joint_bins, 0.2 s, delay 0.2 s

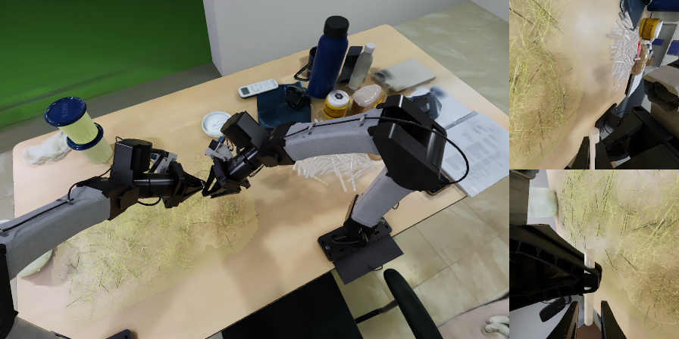R joints 39 88 49 -10 -40 55, 225 -31 124, 0 82 -58, -2 -58 -82, 23. L joints -42 101 62 -8 38 -64, 259 -20 120, -1 -82 -58, 13 -57 81, 7. Camera -107 -8 742, 48 -21 -85, -42 -91 -1

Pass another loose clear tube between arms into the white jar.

118 115 129 100 126 115 65 138 112 126 105 127 140 1
